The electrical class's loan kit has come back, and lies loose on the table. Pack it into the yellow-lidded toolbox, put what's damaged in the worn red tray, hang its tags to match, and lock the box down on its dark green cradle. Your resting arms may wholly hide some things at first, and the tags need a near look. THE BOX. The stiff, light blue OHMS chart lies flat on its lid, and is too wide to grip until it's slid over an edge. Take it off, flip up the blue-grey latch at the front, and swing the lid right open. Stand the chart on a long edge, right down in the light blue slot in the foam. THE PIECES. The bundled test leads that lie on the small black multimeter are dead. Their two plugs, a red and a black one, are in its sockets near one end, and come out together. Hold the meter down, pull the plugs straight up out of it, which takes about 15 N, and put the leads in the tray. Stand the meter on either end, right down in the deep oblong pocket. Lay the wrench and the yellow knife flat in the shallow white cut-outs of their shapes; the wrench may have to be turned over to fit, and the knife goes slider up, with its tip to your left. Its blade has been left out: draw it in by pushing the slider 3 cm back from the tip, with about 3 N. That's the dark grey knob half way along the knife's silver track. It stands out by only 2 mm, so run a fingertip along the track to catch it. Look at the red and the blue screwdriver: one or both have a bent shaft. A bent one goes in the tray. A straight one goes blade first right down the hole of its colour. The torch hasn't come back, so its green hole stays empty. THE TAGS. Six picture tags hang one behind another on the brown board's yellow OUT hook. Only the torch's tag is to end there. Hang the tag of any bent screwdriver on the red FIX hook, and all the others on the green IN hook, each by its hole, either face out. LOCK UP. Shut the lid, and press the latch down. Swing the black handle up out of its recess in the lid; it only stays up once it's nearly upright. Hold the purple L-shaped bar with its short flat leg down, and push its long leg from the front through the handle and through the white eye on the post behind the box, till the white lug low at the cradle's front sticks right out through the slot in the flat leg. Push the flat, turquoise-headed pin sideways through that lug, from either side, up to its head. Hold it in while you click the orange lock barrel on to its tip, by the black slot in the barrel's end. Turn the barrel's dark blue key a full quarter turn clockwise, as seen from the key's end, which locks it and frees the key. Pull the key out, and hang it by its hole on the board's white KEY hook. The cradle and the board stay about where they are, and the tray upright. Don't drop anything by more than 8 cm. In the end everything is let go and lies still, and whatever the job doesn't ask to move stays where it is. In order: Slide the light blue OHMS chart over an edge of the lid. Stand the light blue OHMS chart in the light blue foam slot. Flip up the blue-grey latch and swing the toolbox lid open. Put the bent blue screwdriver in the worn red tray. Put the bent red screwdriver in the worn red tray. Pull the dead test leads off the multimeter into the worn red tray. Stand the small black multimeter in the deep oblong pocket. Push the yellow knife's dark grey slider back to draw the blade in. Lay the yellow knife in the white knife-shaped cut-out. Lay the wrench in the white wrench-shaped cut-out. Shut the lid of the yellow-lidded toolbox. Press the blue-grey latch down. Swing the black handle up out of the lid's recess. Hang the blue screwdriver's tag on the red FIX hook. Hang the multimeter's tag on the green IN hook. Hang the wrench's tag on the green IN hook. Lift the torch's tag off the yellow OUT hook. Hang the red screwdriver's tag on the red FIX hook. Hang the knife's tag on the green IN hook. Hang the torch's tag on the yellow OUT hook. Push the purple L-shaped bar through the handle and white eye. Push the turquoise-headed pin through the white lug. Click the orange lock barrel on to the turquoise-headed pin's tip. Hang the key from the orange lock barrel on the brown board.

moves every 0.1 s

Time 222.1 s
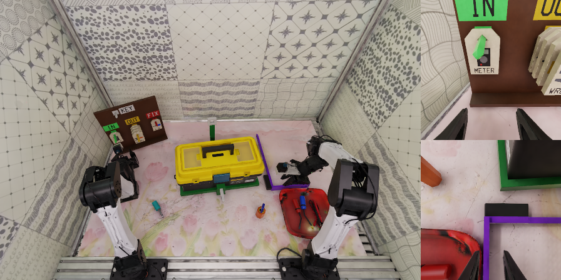C551 R576711353445583494492502600028 L394706391462518591592503538057

L528482488506499501500
L530481498507498501500
L531482509507498500500
L527485514505499500500
L516488515505497499500
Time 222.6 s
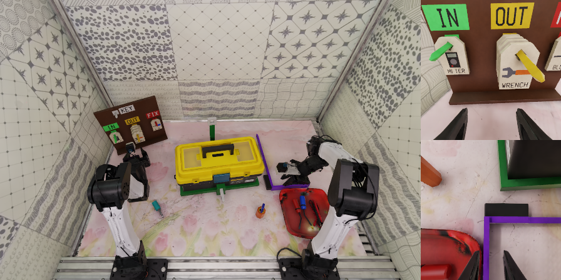C551 R576711353445583494492502600028 L407702394464513592593503536057

L510492515503497499500
L507501509500497498500
L507505507499498498500
L509505506
L508504506
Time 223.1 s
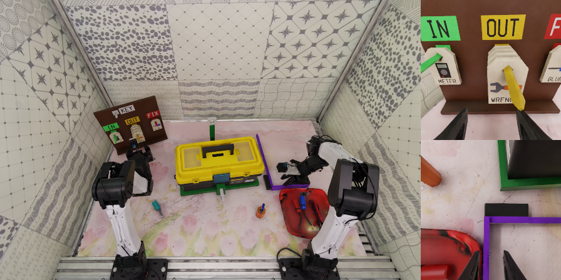C551 R576711353445583494492502600028 L409701398461511592592503539057

L508503506
L507502506
L507503506
L507504505
L505504502
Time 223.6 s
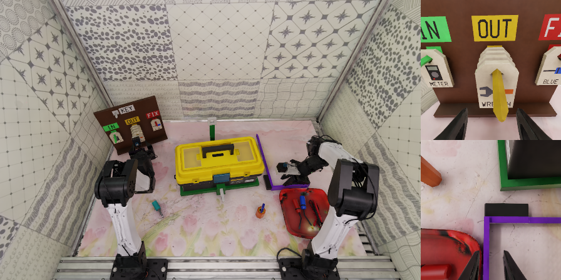C551 R576711353445583494492502600028 L411700401461511591592503539057

L504504500
L503503499
L503503500
L503503500
L503503500
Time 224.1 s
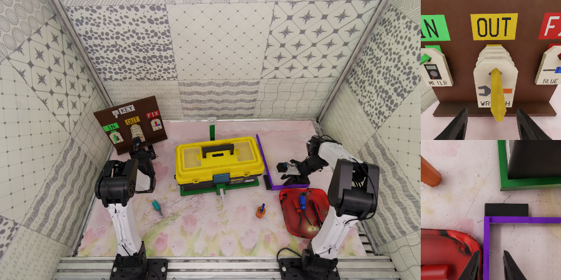C551 R576711353445583494492502600028 L412701401461511591592503539057

L502502500
L501502500
hold
hold
hold
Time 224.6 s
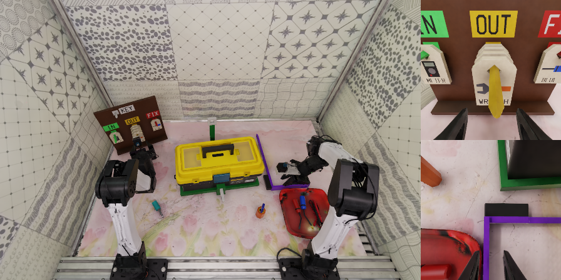C551 R576711353445583494492502600028 L412701401461512591592502539057

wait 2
L499500505
L497500508
L496500511
L496501509499500499500
L496501508
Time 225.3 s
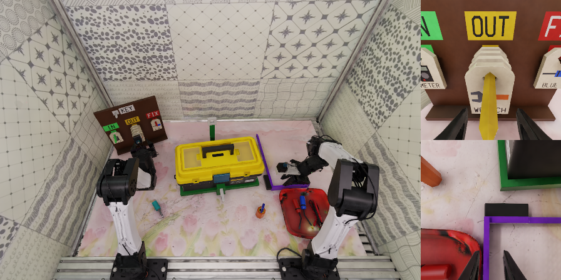C551 R576711353445583494492502600028 L412701404461512591592501539057

L497502507
L495502508
L495503507
L495502505
L496501502
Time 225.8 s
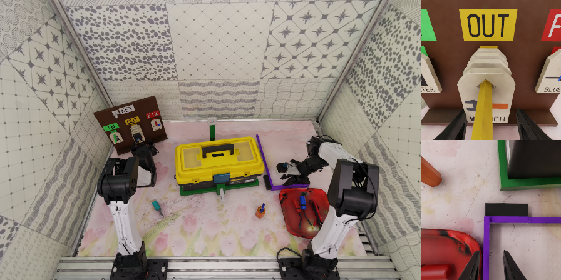C551 R576711353445583494492502600028 L411701407461512591592501540057

L497501500
L497501500
L497500500
L497500500
L497500500
hold
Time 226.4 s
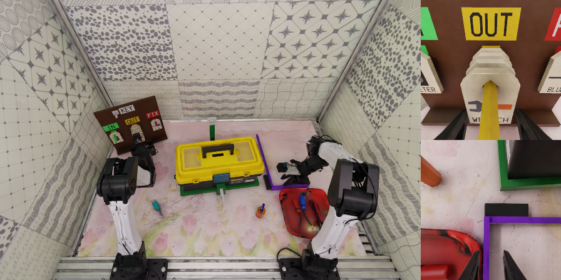C551 R576711353445583494492502600028 L410702407461513591592501540057

hold
L501500500500500500460
L500500500500500500460
L500500500500500500460
L500500500500500500460
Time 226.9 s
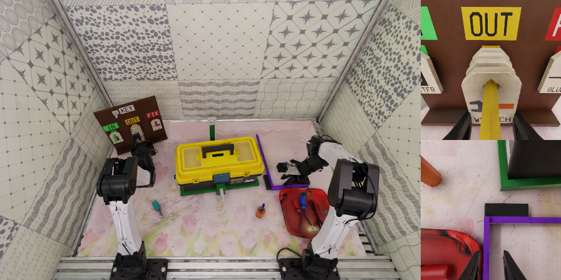C551 R576711353445583494492502600028 L411702407461513591592501539045

L500500500500500500460
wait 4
L504500490
L509500480
L514500467
L516500458
L517500455
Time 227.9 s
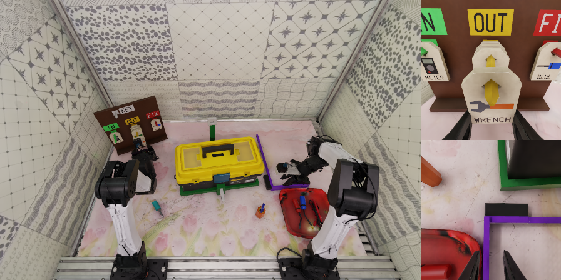C551 R576711353445583494492502600028 L414702398462512592593501538045

L517499455
L496499465
L475492476502497500490
L469481488506497500490
L464477492507498501490
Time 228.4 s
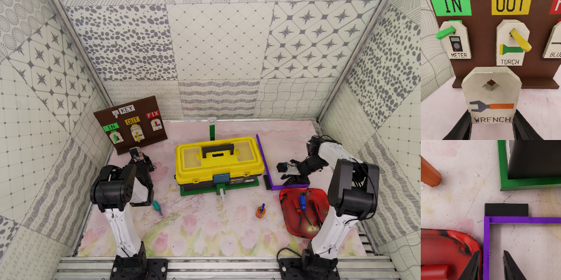C551 R576711353445583494492502600028 L409706387459518589591503542045

L467479495507501501490
L466482496506503501490
L476483497505503502490
L482483501505504503490
L486483505504504503490
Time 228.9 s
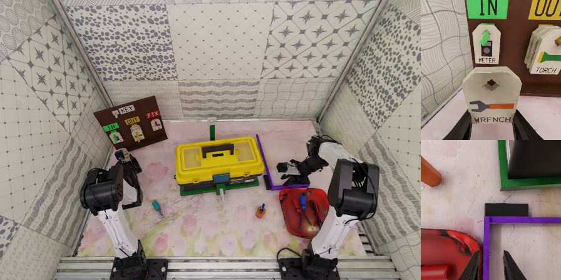C551 R576711353445583494492502600028 L396705385458518589591500542045

L484483507504504503490
L481484506504502503490
L490489504503502503490
L497492507501502503490
L499494509501502503490
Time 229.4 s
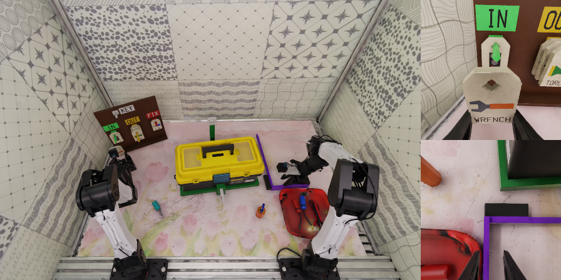C551 R576711353445583494492502600028 L391702387459514590591499541045

L498495511501502503490
L497497510
L496499509
L496498508
L496498507
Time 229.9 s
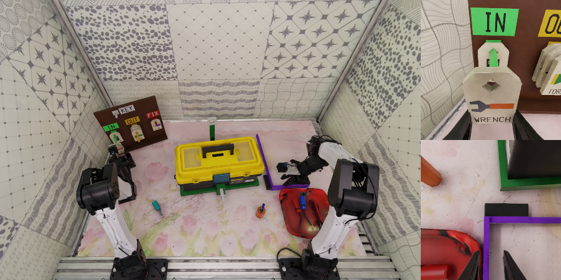C551 R576711353445583494492502600028 L390702391461513591592499540045

L498498505
L499498502
L499498501
L499497501
L499497501
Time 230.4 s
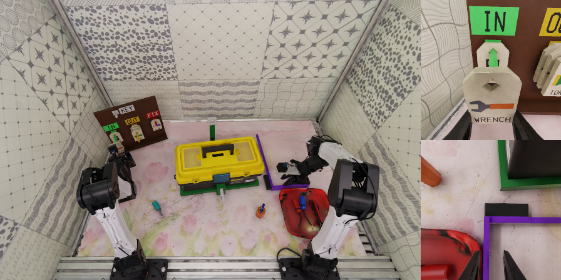C551 R576711353445583494492502600028 L389702391461514591592500540045

L499497501
L499498501
hold
hold
hold
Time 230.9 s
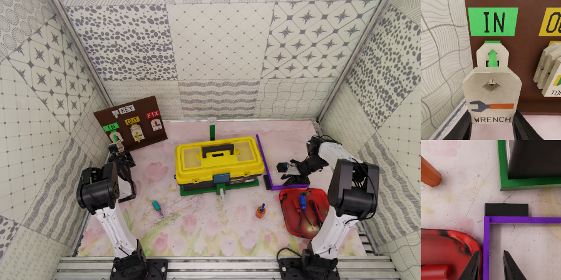C551 R576711353445583494492502600028 L389702392461513591592501539045

hold
L499499503
L498499505
L498499505
L499500503
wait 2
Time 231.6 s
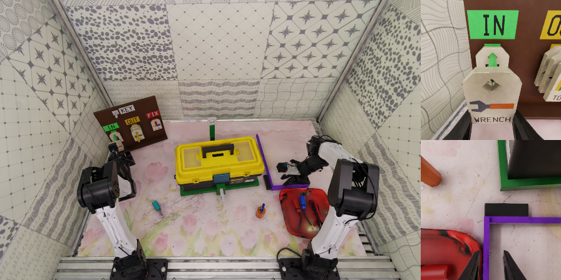C551 R576711353445583494492502600028 L389701393461512591592501540045

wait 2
L499501502
L498501505
L498501505
L499502503
L500502500
hold
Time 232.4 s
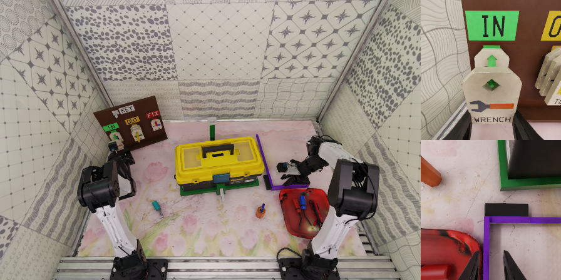C551 R576711353445583494492502600028 L388701395461512591592501539045

hold
hold
hold
hold
hold
L497500506
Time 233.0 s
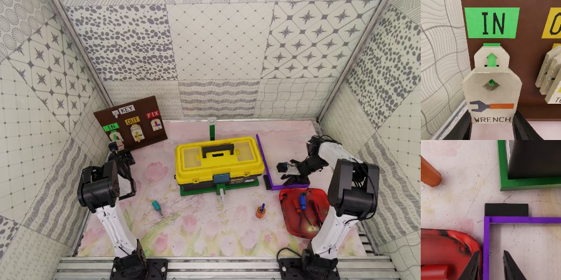C551 R576711353445583494492502600028 L388702395461513591592501539045

L494499512
L494499511
L494502511
L495502510
L494502511
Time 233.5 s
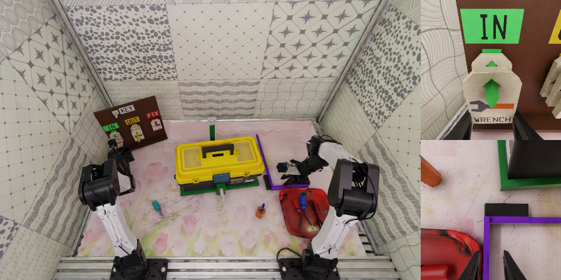C551 R576711353445583494492502600028 L386701399461512591592501540045

L496501507
L497502506
L497502507
L496501509
L496502509499500499490
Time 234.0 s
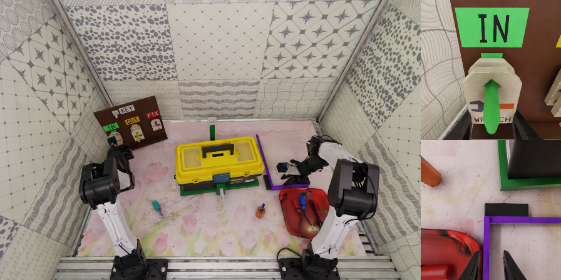C551 R576711353445583494492502600028 L385701402460512591592501540045

L496502507
L497502504
L498502502
L499502501
hold
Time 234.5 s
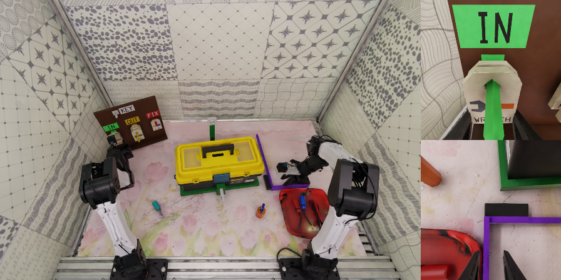C551 R576711353445583494492502600028 L384701404460513591592501540045

hold
hold
L500501501501500499514
L500501500501500499513
L500500500500500499512
hold
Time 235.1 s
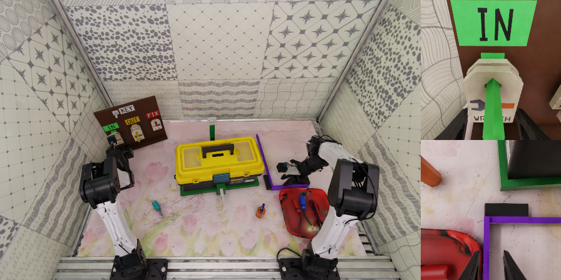C551 R576711353445583494492502600028 L384702404460514591592501540057

hold
hold
L506498489
L511498477
L525498475
L537489480503500501500
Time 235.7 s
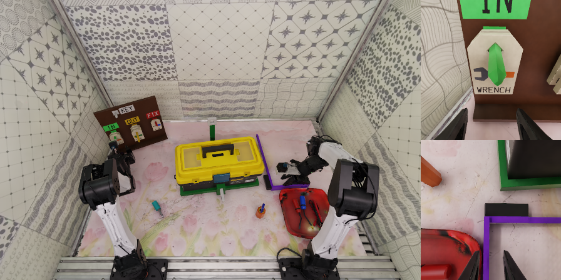C551 R576711353445583494492502600028 L388707398461519590592501540057

L540479490506500502500
L541479500508499503500
L532481506508497503500
L525485508507496503500
L520490508506496502500
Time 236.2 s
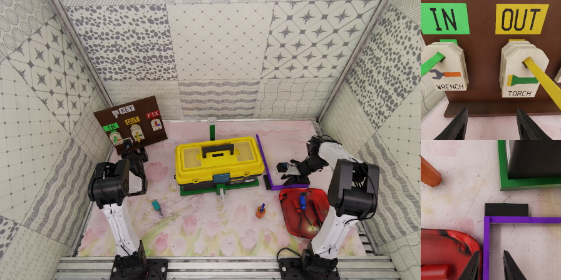C551 R576711353445583494492502600028 L404702400464512592593501537057

L512494506504496502500
L509498505503496501500
L508499504503497501500
L508498505503497501500
L509499505503498501500
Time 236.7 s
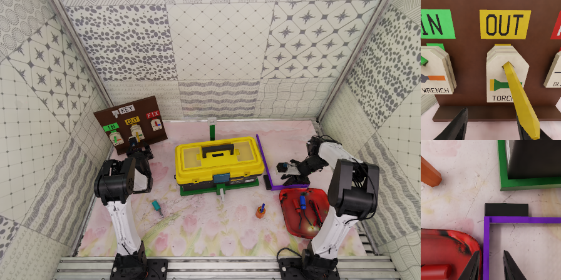C551 R576711353445583494492502600028 L408702403462509592592501538057

L508498505503498501500
L508498504502498502500
L508499504502498502500
L507499503
L504500501
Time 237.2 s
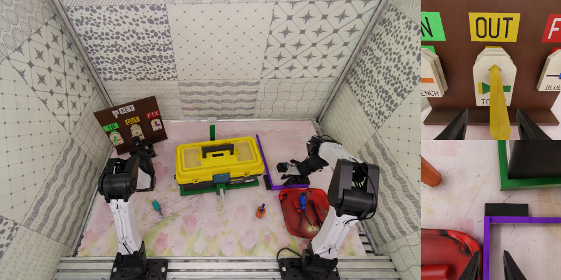C551 R576711353445583494492502600028 L411702405461507592592500539057

L502500499
hold
hold
hold
hold
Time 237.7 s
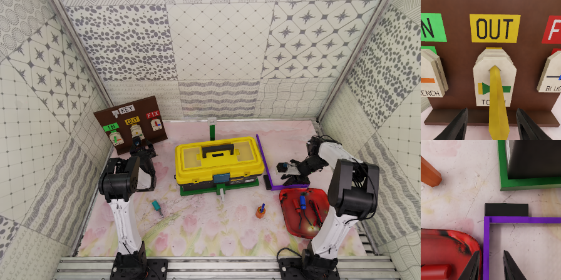C551 R576711353445583494492502600028 L411701405460506592592500540057

L502501500
hold
hold
hold
hold
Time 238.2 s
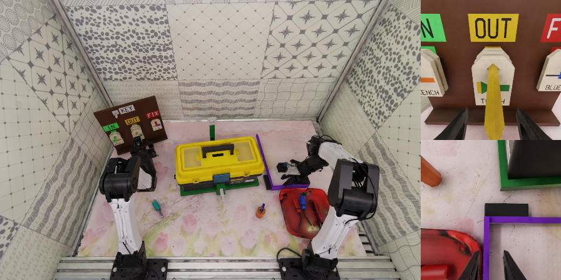C551 R576711353445583494492502600028 L411702405460506591592501540057

L498499505
L496499509
L495500511
L496503509
L496506508497501500500
L495507508496501500500
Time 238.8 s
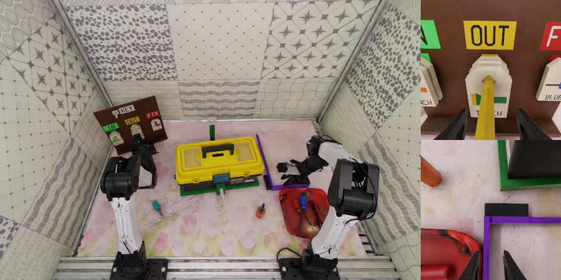C551 R576711353445583494492502600028 L411700408460503591592501540057

L494506509497501500500
L494506508497501499500
L496507506497501499500
L497507503497502499500
L498506502497502499500
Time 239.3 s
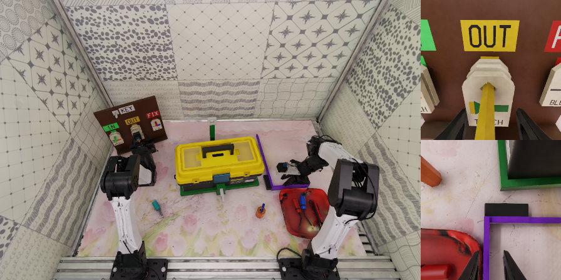C551 R576711353445583494492502600028 L410700410460504591592501540057

L498506501497501499500
L498506501497501499500
L498505501
L498503501
L498501501
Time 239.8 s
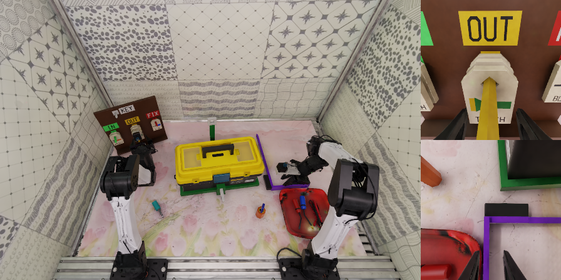C551 R576711353445583494492502600028 L409702411460507592592502540057

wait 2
L500498500
L500497500
L500497500
L500497500
L500498500
L500498500
L500498500
L500498500
L500498500
L500498500
L500498500
L500498500
L500498500
L500498500
L500498500
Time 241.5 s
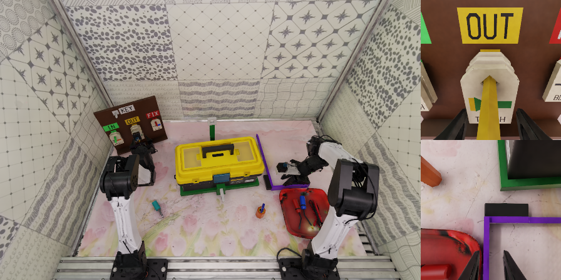C551 R576711353445583494492502600028 L409702411461507592592502539057

L500498500501500500460
L500498500501500500460
L500498500501500500460
L500498500501500500460
L500498500501500500460
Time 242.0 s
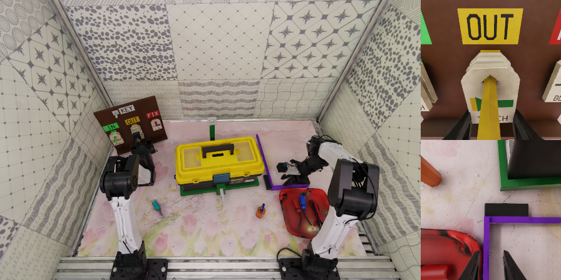C551 R576711353445583494492502600028 L409702411461507592592501539046

hold
hold
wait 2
L504499490
L508499480499500500490
L514499467498500499490
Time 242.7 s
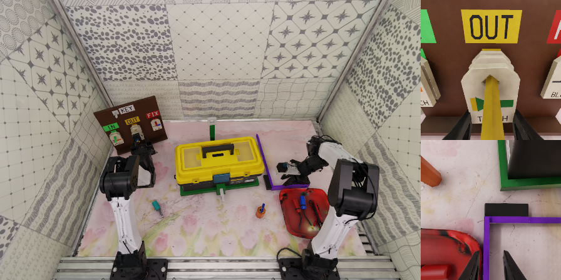C551 R576711353445583494492502600028 L410702408461507592592501539046

L516498459497499499490
L517498456497499498490
L517498456497499498490
L514492460
L511488464498498499490
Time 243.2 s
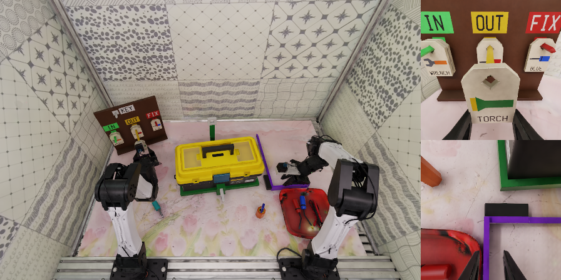C551 R576711353445583494492502600028 L417701392462512592593501538046

L501467479
L493451491500498500490
L486444500
L484449504496499501490
L476472510493500502490
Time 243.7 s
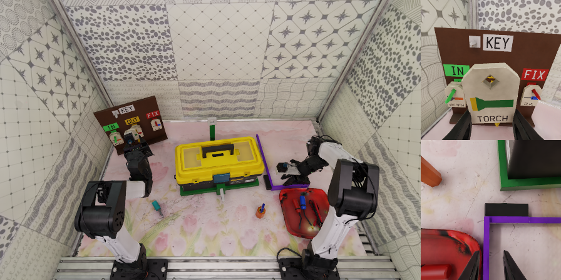C551 R576711353445583494492502600028 L414674390460502591591496540046

L473492515491501502490
L476509515490502502490
L479515518491503502490
L484518520492504503490
L484518520494504503490
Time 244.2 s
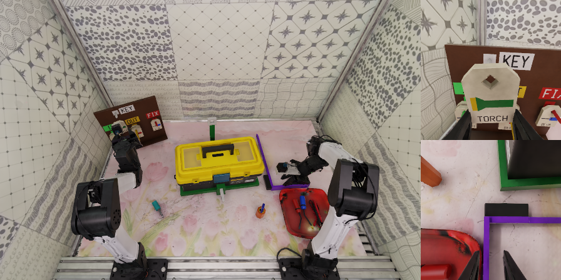C551 R576711353445583494492502600028 L403670396458503591591498542046

L486515517495503503490
L492512512496503502490
L496508512496503502490
L498507512497503502490
L497508513496502502490
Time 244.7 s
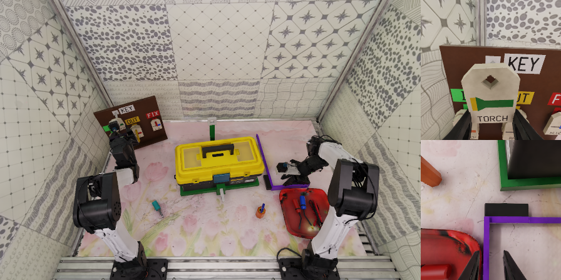C551 R576711353445583494492502600028 L399671400460502591591498540046

L496512512495502502490
L496512511495501501490
L496512511495501501490
L497513510495501501490
L498514507494501501490
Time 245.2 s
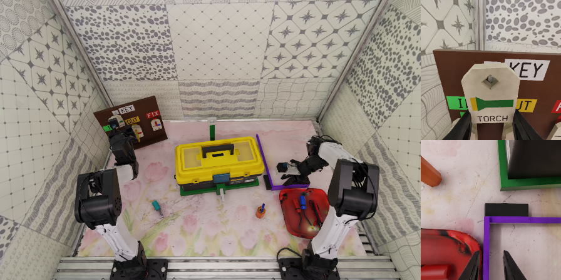C551 R576711353445583494492502600028 L398670404460502592592498540046

L499515505494501501490
L499514503494501501490
L499513503495501501490
L499513503495501501490
L499513503495501501490
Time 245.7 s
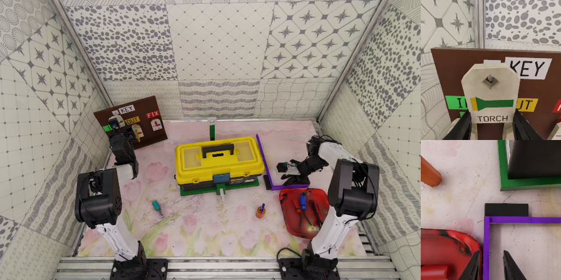C551 R576711353445583494492502600028 L398671404460503592592499540046

L500512502495501501490
L500508501497501501490
L500503501
hold
hold
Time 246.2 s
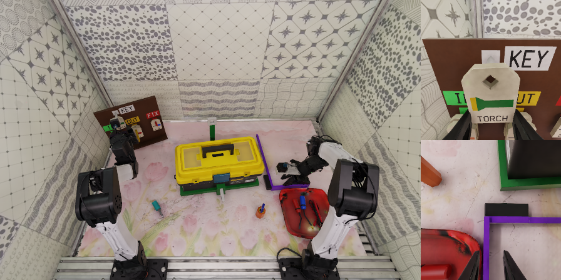C551 R576711353445583494492502600028 L397674405461506592592501539046

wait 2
L499501502
L498503504500500498490
L498503503
L499501501
hold
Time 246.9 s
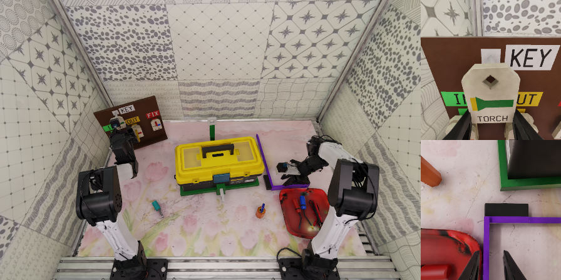C551 R576711353445583494492502600028 L397675406461507592592501539046

hold
hold
L498500502
L497500504
L497500504
L498501503
L500502501
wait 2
L499501503
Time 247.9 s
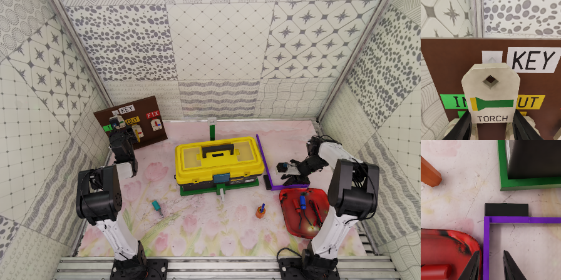C551 R576711353445583494492502600028 L396675407461506592592501539046

L498501506
L498501505
L499501502
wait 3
L498501503
L497501506
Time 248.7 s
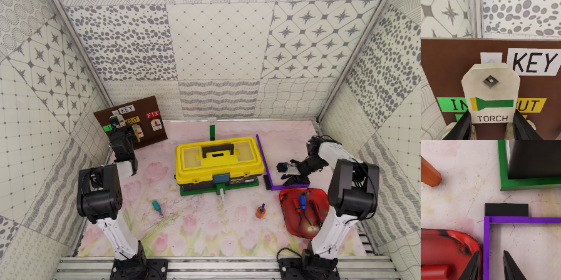C551 R576711353445583494492502600028 L396675408461506592592500539046

L496501508
L496501508500499499490
L496501508
L496501508
L497501505
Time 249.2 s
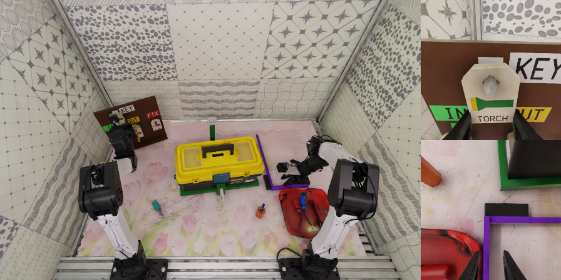C551 R576711353445583494492502600028 L395675412461506592592499539046

L498501502
hold
hold
hold
L499500500500500500514
L499500500500500500513
